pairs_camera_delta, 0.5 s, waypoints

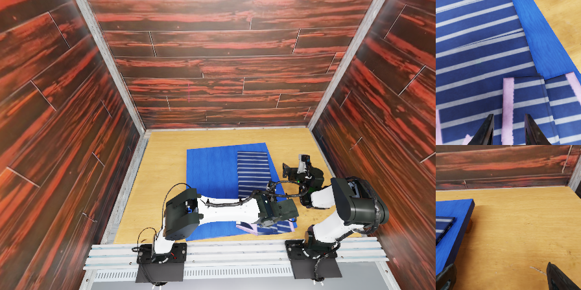R 390 104 919, -8 -53 85, 100 -1 9, 92. L 199 263 751, 22 14 96, 93 26 -25, 33. Camera 867, -1 -66 -75

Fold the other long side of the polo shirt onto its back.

R: position x=+0 y=+0 z=+0 | L: position x=+4 y=+11 z=+28 rotation rx=-0.1 ry=-0.6 rz=+0.9 grip=+1
